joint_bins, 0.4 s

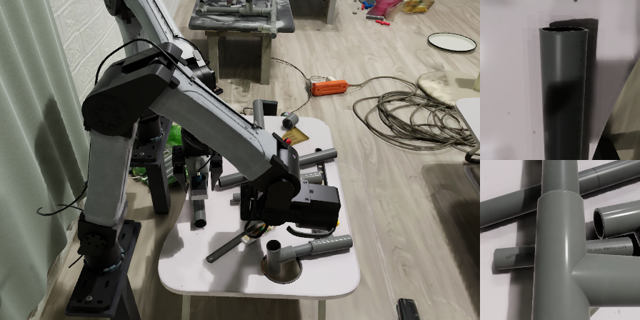R joints -2 106 65 -54 -49 -97, 304 -81 79, -5 75 -66, 100 4 -2, 33. L joints -52 91 54 -49 3 29, 161 -22 54, 0 -9 -100, -99 -15 1, 55. Camera 275 -654 653, -3 77 -64, 100 4 0

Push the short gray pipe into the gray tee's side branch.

128 128 128 128 128 128 0 125 140 126 136 123 126 151
